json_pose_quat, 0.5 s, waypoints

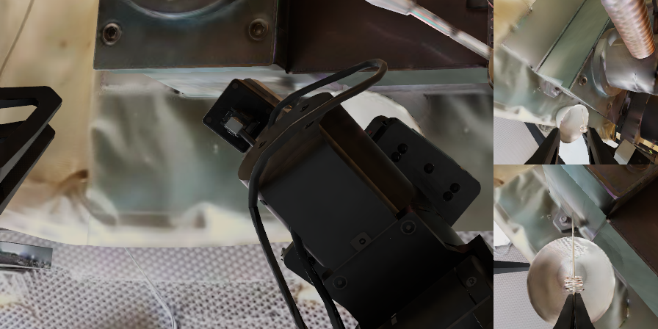R 238 -5 99, 40 45 -80, 78 -63 4, 2. L 261 174 195, 57 -38 -72, 45 -59 67, 29. Camera 151 -200 722, 14 39 -91, 6 -92 -39
{"right": {"position": [0.238, -0.005, 0.099], "rotation": [0.120, -0.852, -0.416, -0.295], "gripper": 0.002}, "left": {"position": [0.261, 0.174, 0.195], "rotation": [0.305, 0.865, 0.336, 0.213], "gripper": 0.029}}

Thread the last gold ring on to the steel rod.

{"right": {"position": [0.235, -0.007, 0.091], "rotation": [0.126, -0.856, -0.414, -0.285], "gripper": 0.000}, "left": {"position": [0.261, 0.174, 0.194], "rotation": [0.304, 0.864, 0.339, 0.214]}}
